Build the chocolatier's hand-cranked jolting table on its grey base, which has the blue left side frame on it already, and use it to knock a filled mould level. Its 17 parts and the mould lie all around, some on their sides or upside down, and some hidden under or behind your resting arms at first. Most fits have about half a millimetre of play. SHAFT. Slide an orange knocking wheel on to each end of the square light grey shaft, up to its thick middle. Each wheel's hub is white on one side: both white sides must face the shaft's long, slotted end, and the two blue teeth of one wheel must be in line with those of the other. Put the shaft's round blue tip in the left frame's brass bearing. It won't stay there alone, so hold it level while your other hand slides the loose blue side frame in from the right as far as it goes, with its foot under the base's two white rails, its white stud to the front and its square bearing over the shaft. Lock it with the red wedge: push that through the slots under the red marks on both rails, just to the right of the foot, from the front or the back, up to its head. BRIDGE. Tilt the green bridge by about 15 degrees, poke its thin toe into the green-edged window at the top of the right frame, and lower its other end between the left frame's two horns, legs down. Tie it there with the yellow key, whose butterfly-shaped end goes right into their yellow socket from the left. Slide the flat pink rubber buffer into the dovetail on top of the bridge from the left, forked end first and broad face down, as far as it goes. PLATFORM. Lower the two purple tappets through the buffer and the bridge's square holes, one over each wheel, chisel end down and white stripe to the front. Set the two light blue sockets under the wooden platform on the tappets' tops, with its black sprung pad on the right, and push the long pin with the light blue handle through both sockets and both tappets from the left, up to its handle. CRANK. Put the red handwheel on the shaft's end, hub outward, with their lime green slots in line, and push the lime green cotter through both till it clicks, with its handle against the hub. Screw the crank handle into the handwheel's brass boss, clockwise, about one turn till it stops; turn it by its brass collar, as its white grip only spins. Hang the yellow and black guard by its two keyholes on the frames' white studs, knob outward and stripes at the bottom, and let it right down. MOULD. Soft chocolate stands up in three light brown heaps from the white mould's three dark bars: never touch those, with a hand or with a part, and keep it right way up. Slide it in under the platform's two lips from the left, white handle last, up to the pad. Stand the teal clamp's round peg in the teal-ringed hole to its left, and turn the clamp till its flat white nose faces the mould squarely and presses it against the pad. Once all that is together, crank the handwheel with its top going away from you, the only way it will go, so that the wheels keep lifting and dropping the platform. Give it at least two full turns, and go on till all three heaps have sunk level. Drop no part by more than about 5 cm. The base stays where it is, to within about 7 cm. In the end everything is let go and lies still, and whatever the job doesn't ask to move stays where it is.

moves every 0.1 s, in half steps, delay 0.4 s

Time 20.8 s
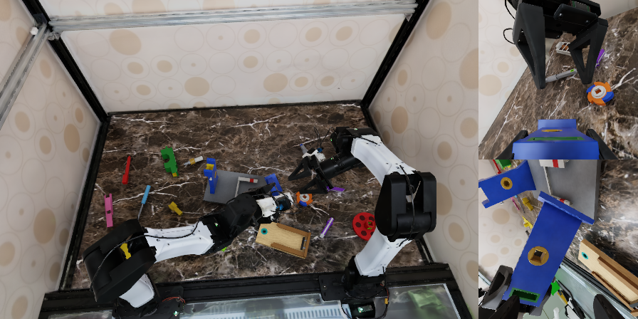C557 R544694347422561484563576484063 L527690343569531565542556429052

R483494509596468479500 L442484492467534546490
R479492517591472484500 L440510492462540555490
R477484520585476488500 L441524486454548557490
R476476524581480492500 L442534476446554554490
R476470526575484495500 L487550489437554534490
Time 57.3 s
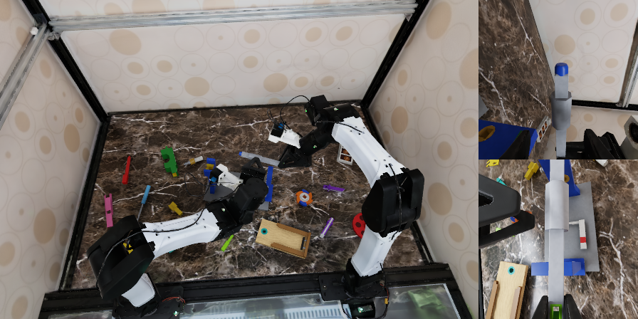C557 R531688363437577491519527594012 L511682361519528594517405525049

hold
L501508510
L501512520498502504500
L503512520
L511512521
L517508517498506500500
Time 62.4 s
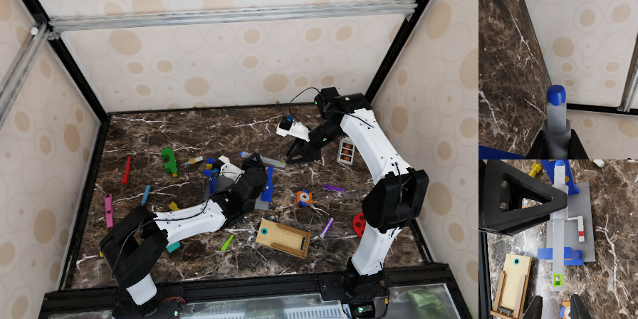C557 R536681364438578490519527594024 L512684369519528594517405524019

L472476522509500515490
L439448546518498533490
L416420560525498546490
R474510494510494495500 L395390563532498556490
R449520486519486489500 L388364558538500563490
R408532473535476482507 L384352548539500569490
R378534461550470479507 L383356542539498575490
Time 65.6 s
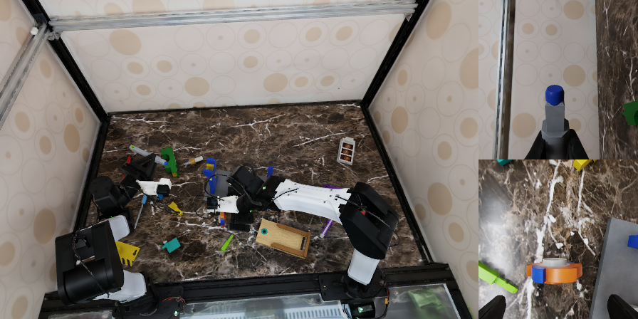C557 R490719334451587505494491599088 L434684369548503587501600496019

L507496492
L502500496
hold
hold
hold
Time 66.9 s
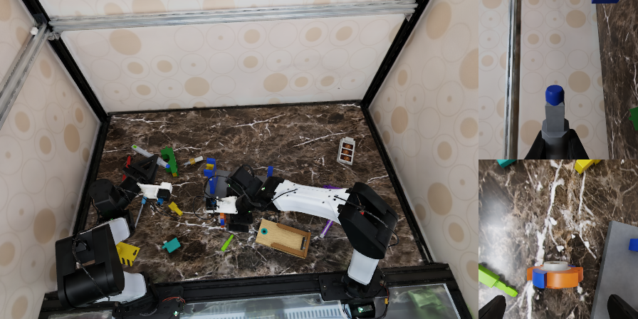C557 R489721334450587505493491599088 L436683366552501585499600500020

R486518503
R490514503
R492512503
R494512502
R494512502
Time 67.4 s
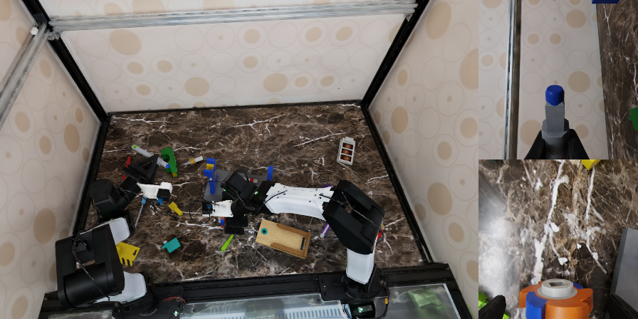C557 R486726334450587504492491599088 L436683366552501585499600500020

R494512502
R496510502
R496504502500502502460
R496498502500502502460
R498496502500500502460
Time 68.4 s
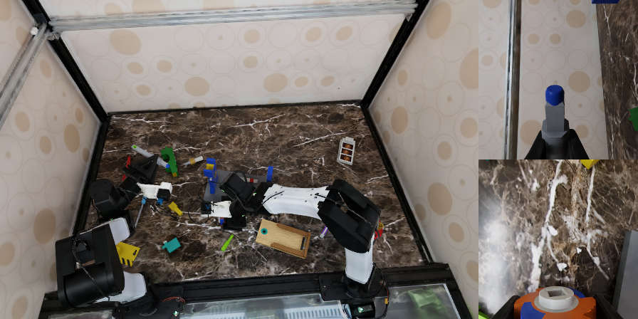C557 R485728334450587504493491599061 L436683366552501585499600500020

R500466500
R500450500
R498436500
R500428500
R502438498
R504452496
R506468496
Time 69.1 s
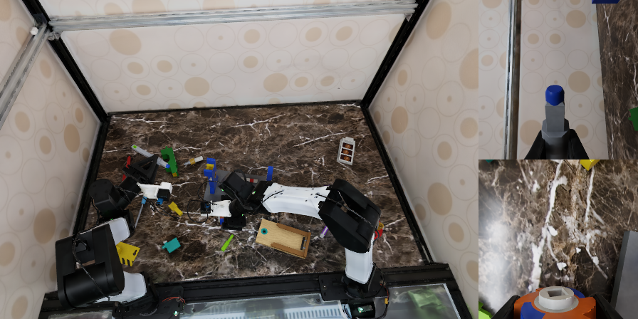C557 R485726335451587504493492599061 L436683366552501585499600500020

R504474496
R502472498
R502472500
R500472502
R498478502
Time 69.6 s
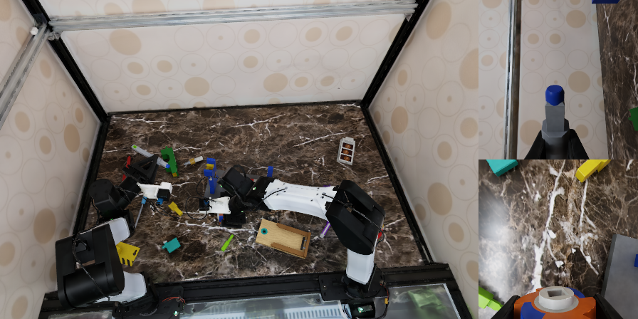C557 R485722334451587503493492599061 L436683366552501585499600500020

R498490502
hold
R502504500
R500504500
hold
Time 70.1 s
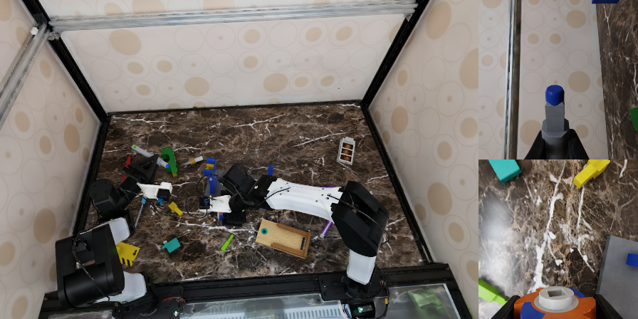C557 R485718335450586504493491599061 L436683366552501585499600500020

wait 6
R500494502491512507490
R498486504485526515490
R498468504472546530490
R500452502461562543490
R500434504450570553490 L526492496500508498490
R495422512444574560490 L553482490500518498490
R495418512438570562490 L594468476502534498490
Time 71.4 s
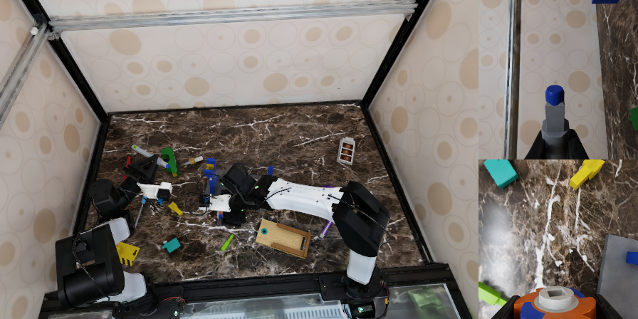C557 R485718334448585505503496600061 L436683366552501585499600500020

R500418506433566564490 L625450465506546498490
R506416500429560565490 L642444450508554497490
R510412495427556567490 L646448444506556496490
R517408491423550567490 L642470446504552498490
R521406489421546569490 L638486449504548498490
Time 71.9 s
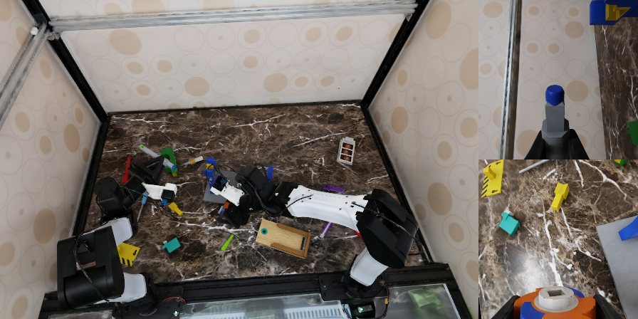C557 R487707333428569507541534585061 L446681364561501579500600499020

R527404486419538569490 L617500458504538500490
R533406482417532568490 L598512469504530500490
R518422503436520554490 L576512475504522500490
R500438522459512539490 L566508479508516501490
R492458526480506527490 L547498481510512501490
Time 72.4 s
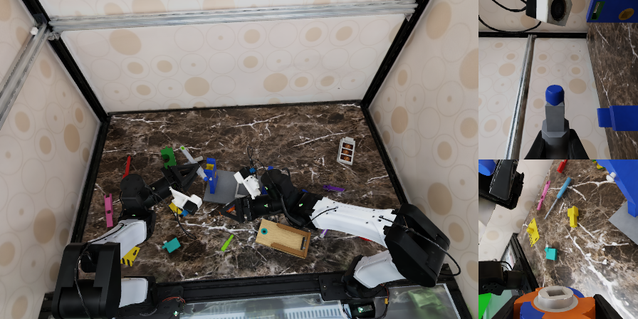C557 R491695329410544509543581540061 L475679354584500554501600498020

R493474518491502515490 L535494486512508501490
R495478512499500512490 L519490493512504501490
R497480512503500510490 L512490497510502499490
R497480514507500509490 L508488497510502499490
R499484514507502509490 L508488497510502499490
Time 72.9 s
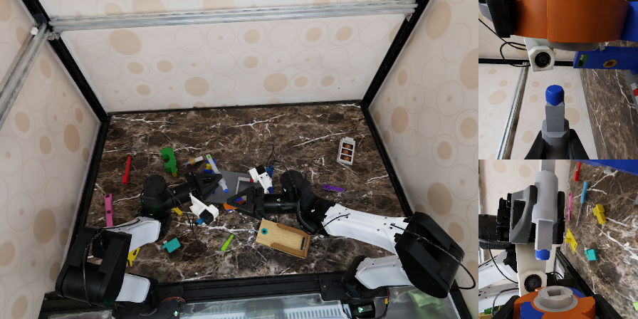C557 R493687329404527508528596509061 L487684349591502542500600495020

R499486512508502507490 L508488495508502499490
R500490506506500504490 L508488495508502499490
R500496504 L506490496506502500490
L502492498
L500494500
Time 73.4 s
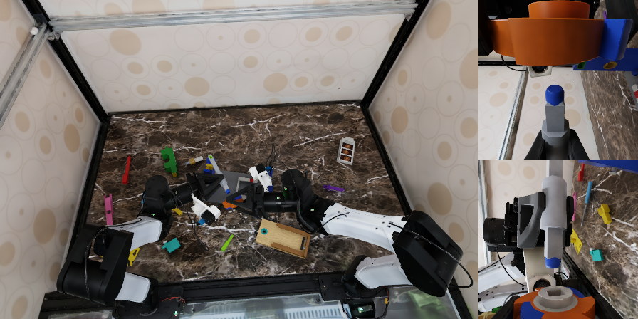C557 R493685331403524508525596509061 L488684350591502542500600497020

L500494500
L500496500
L500496500
L500494500
L500496500
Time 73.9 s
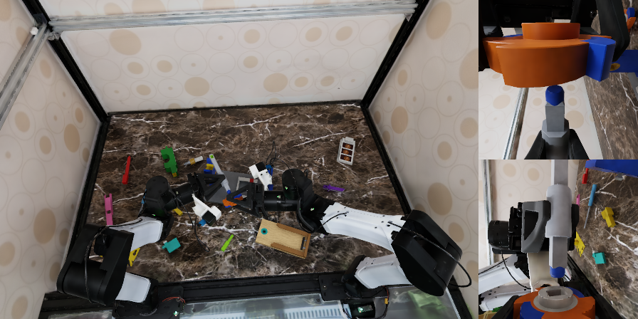C557 R492685331403523508524597510061 L488683349591501542499600499020

L500496500
hold
hold
hold
R498502504
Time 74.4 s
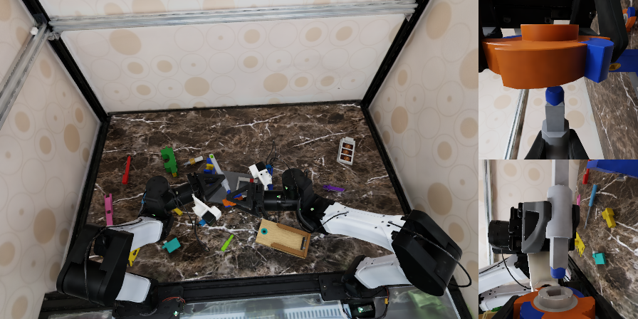C557 R492684331403523508524597511061 L488683349591501542499600500020

R495502510498500500490
R495504510
R495504508
R498502504
R498498502
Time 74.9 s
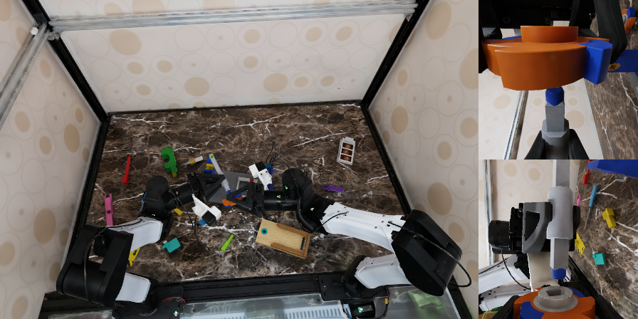C557 R492684332403523508523597511061 L488683349591501542499600499020

hold
hold
hold
hold
R498498504
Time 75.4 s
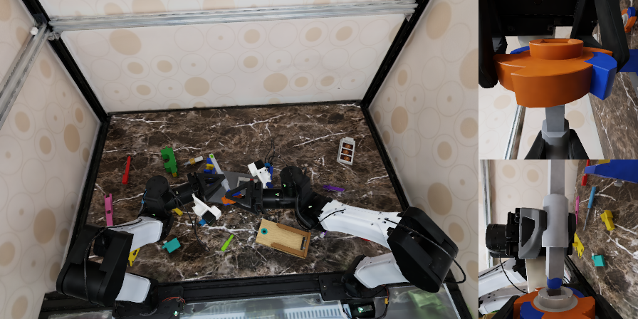C557 R492685333403523508524597510061 L488683349591501542499600499020

R498496506
R497496510
R497498510
R495500512
R493502514
R493500512
R495500512
R495500512
R495500510
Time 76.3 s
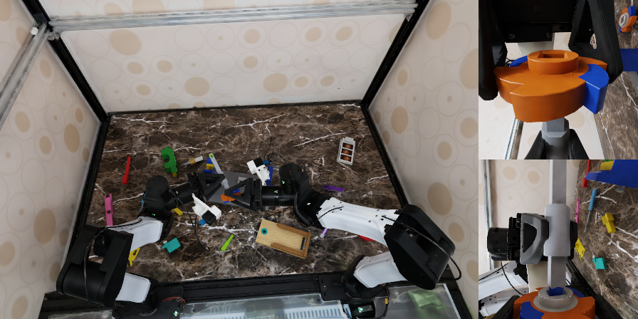C557 R490685336403523508524597510061 L488683349591501542499600500020

R493500512
R493500514
R495500512
R495500512
R495500512
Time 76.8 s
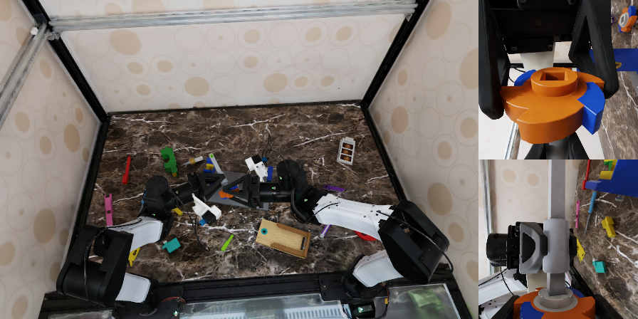C557 R489685338403523508524597510061 L488683349591501542499600500020

R495500512
R495500510
R495500508
R498500506
hold
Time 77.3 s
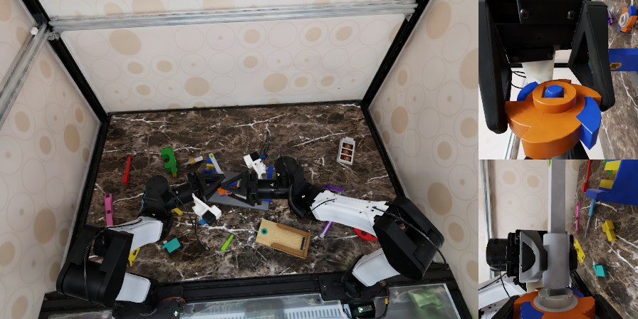C557 R488685340403523508524597510061 L488683349591501542499600500020

hold
hold
R498500502500500502514
R498500502500500502513
R506498500500500500512
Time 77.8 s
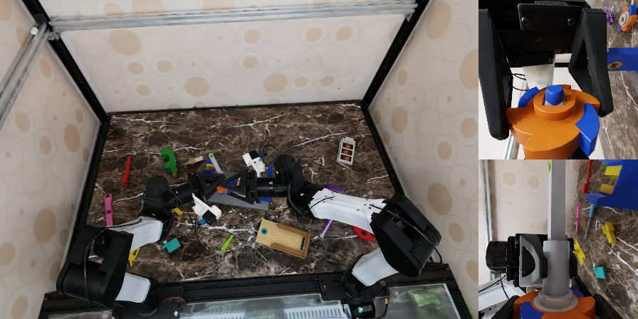C557 R488684341403523508523597510061 L488683350591501542499600500020

R516496499
R526496496
R533494492
R533494484
R531502480
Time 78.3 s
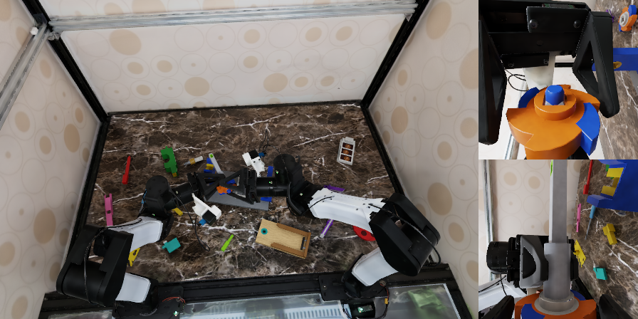C557 R488684342403522508523597510073 L488683350591501542499600500020

R530512478494498496500
R527514480494498496500
R529516480494498496500
R525514482494498496500
R521516481494498496500
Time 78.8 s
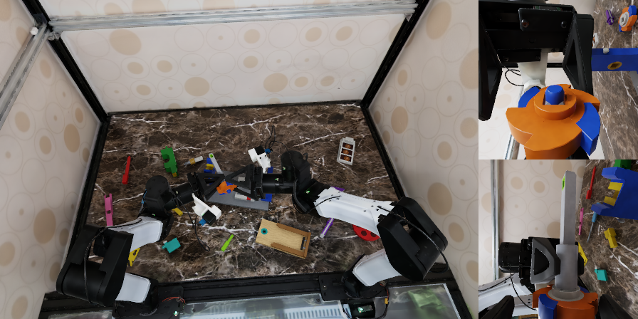C557 R492681343402520509521597512073 L488683349591501542499600500020

R515516481494498496500
R511518483494498494500
R511518483494498494500
R511516485494498496500
R511514485494498496500
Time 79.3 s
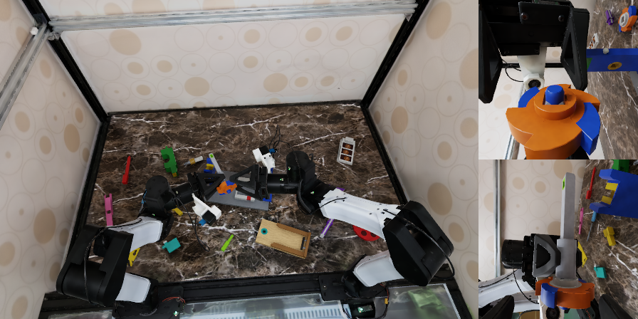C557 R495681343402520510521597512073 L488683349591501542499600500020

R509512487494498496500
R505508490
R502506496
R502506498
hold
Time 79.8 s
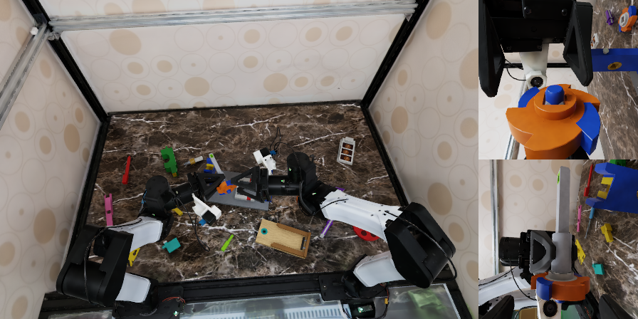C557 R496682341403521508522597511073 L488683349591501542499600500020

hold
hold
hold
hold
R509496509504504500500
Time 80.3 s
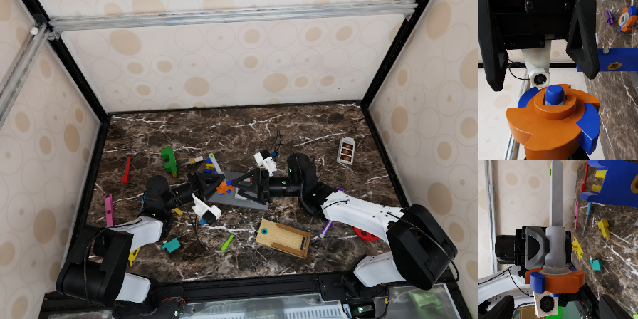C557 R496683340403523508524597509073 L488683349591501542499600500020

R521494517506508496500
R548488533513514491500 L516504505492494503490
R571486545517520485500 L529508512481488507490
R597484551521526479500 L547514513474472522490
R611486550522528473500 L553518520472458534490
R621490541522528467500 L541528513467446544490
R626492531521528463500 L519548509460438551490
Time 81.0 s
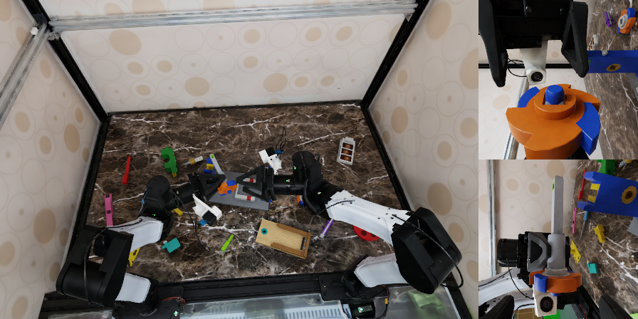C557 R503681345404525515527596513073 L491684348591503541498600496020

R627530519524526446508 L496564502454434553490
R628568511525524430508 L480562495452432551490
R610618504524512411509 L465554484451430547490
R600652501521502399505 L456542473451430545490
R593672488516490391505 L439532454449426541490
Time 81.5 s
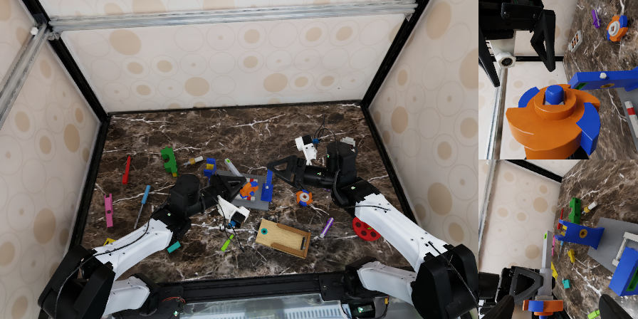C557 R528677354415535539545587521077 L505683345578528555481596478019

R596676481512482385500 L424524439447422538490
R598660473508474384500 L393518418450420533490
R600642469506466386500 L366510404454420529490
R573610483502472416500 L336494402468426522490
R546586497500480444500 L322466409485434515490
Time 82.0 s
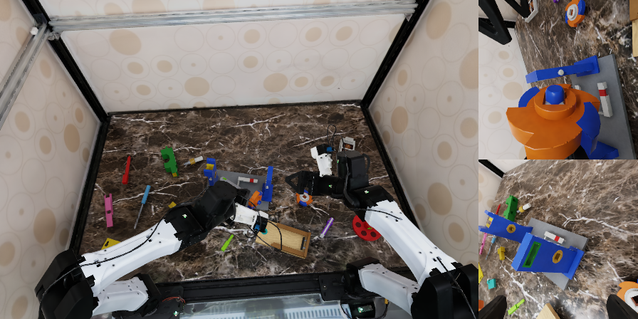C557 R547701353445568548583546530087 L505688336548562562473577443019

R524552506500490468500 L331452446499428510490
R509524509503494482500 L351450480507418511490
R503506510505498490500 L407482534497404512490
R499504508502498494500 L455510569485394511490
R500506504 L482524589472390502490
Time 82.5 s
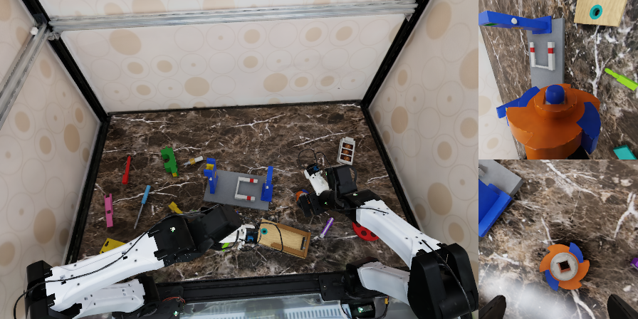C557 R560721349475587542590504544088 L482684317520578560493562422020

R498506502 L490528590466392494490
R498506502 L483516573461396477490
L480504559460400467490
L477508544457406459490
L478516533453410455490
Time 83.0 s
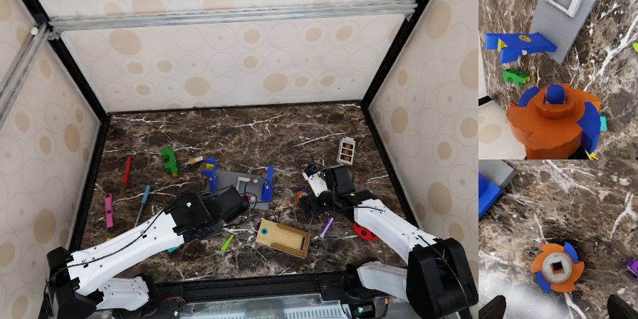C557 R560722350477587543589500546088 L476685333481586546547550427020

L479518521457418451490
L485514515464424447490
L491512507471436452490
L497508508477446456490
L501506510483454461490
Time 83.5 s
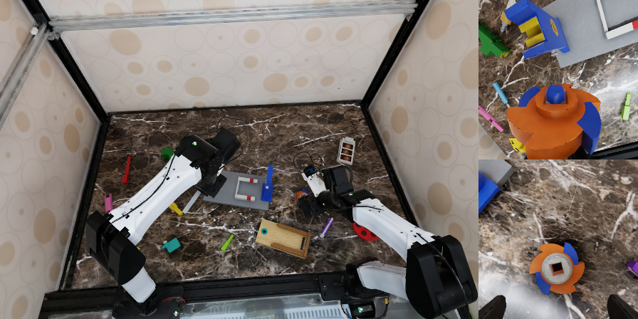C557 R560722350478587543589499546088 L472685346489598519589518459020

L501506512487458463490
L499506516492460465490
L497508514494462466490
L495502514498462466490
L495492516503462464490
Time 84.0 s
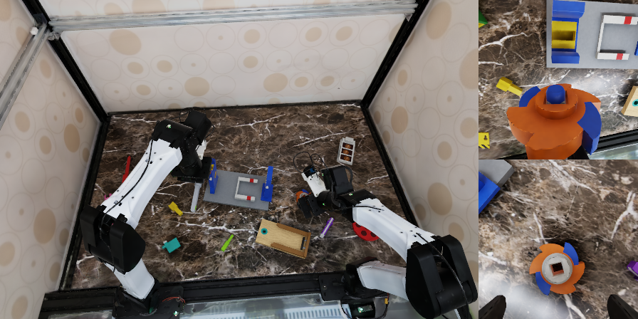C557 R560722350478587543589499546088 L469686350513599509599488493020

L493488520507460462490
L492488522509458463490
L490490527515454459490
L490488533519450455490
L481484545528438448490
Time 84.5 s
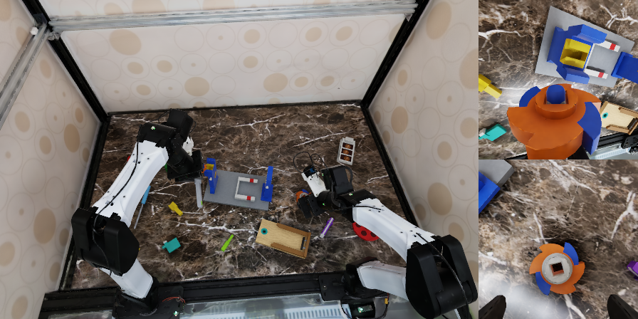C557 R560722350478587543589499546088 L467688353530595513593468518020

L474476558538428443490
L465470570548424443490
L460460579558422444490
L448448587566420450490
L436442590571420455490
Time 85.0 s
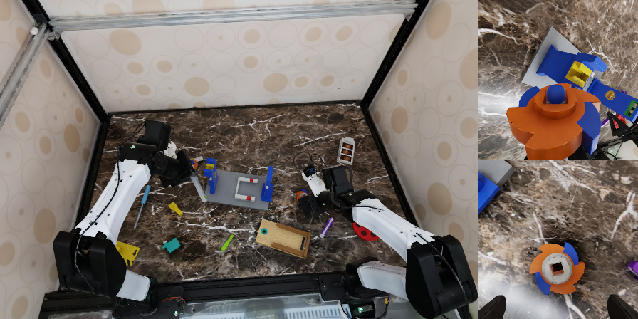C557 R560722350478587543589500546088 L462690356545581539567441546019

L408428590579416465490
L386420586584414472490
L357406572588414480490
L334392557591416486490
L320382527593428492490
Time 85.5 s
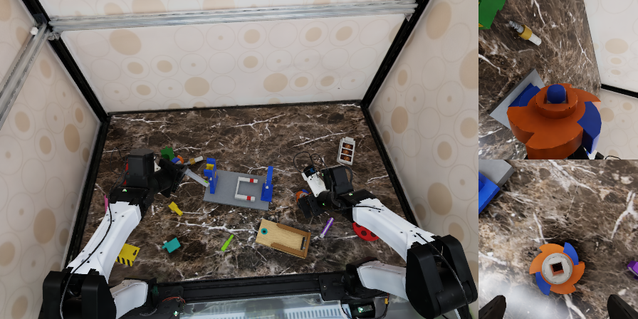C557 R560722350478587543589500546088 L454691363537555575529416547020

L315384501588438498490
L353398482574456497490
L398406475563472494490
L451422483546488495490
L481444489532496498490
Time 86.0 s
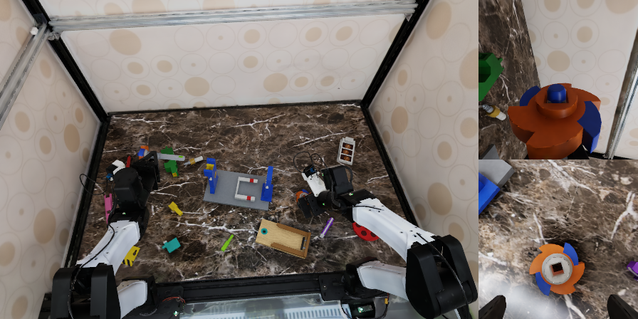C557 R560722351478587543589500546088 L425684371497515599505401515020

L496466496520500501490
L496482496512500503490
L496492498506498502490
L494494498
L494496498
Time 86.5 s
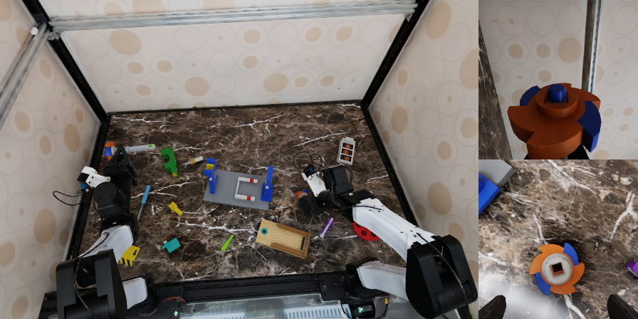C557 R560722351478587543589500546088 L412673368484492598501400492020

L494498498
L496500498
hold
hold
hold
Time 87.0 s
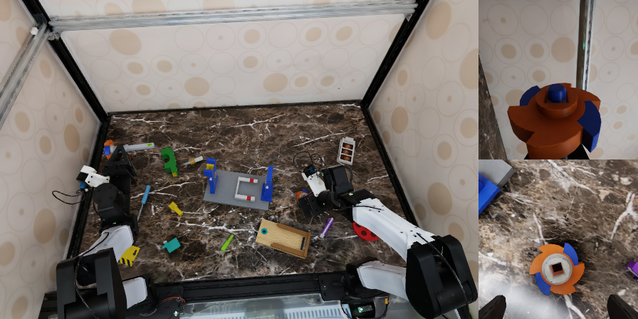C557 R560722351478587543589500546088 L412672368484489598501401489020

hold
R495518510
R491536519502500502500
R488544523
R486542525506500502500
R489532517506500502500
R493526514
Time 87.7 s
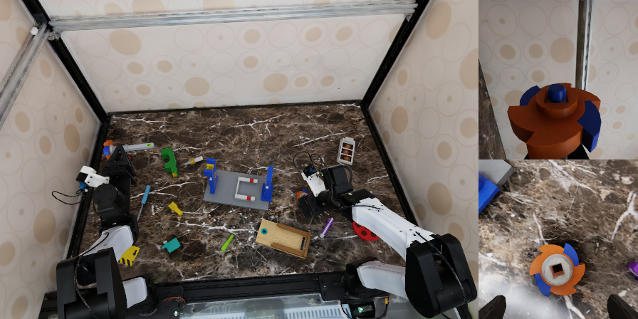C557 R559724351478588542589500546088 L412672368484489598502401489020

R497520508
R500518504
R502516498
R502514494
R503514490
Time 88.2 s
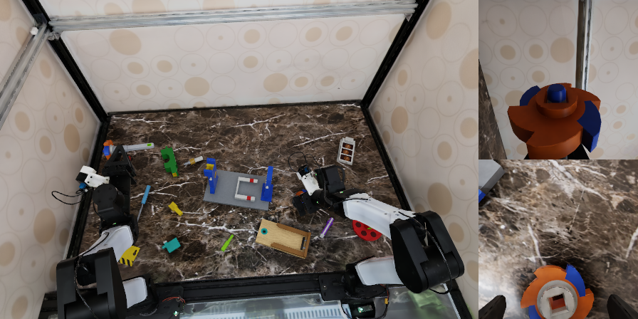C557 R557730356477587544588500547088 L412672368484489598502401489020

R505514488
R505514488
R505514488
R505512490498500500460
R502508494498500500460
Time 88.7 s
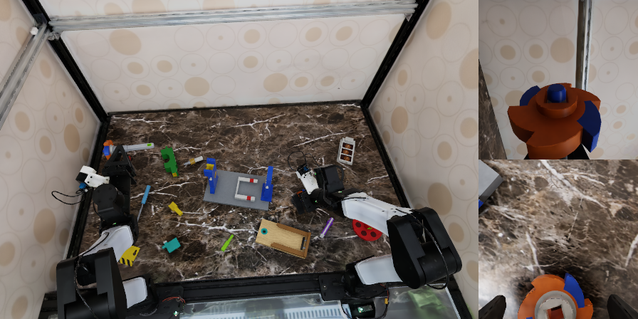C557 R557730357476586545589500547088 L412672368484489598502401489020

R502504498500500500460
R502502498498500500460
R502502498498500500460
R502502498498500500460
R500494498
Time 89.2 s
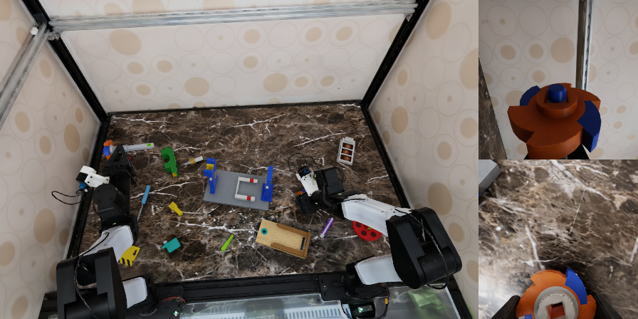C557 R557731356477586545589500546061 L412672368484489598502401489020

R500486498
R500470496
R500456496
R500440500
R497430508
R499444508
R500464504
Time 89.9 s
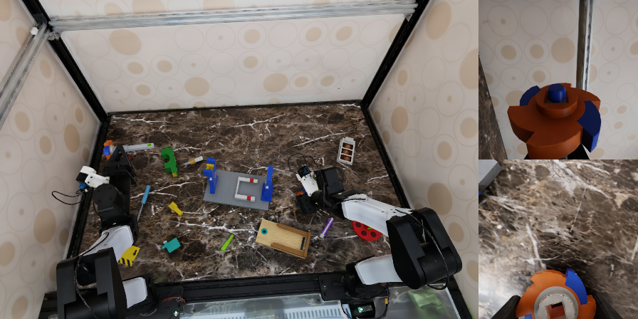C557 R557731354477588542588501547061 L412672368484489598502401489020

R502478500
R500480502
R499478508
R499476510506502500490
R499476512506502500490
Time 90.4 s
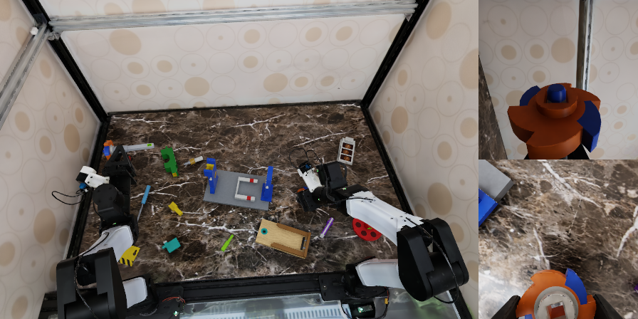C557 R557725355477588542588501547061 L412672368484489598502401489020

R499482510506502500490
R500492506
hold
hold
hold
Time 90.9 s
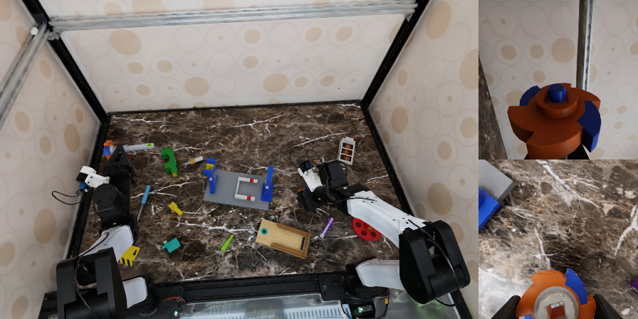C557 R557722355476587544589501547061 L412672368484489598502401489020

hold
hold
hold
hold
R486484497508484505490 L526498506502508500490
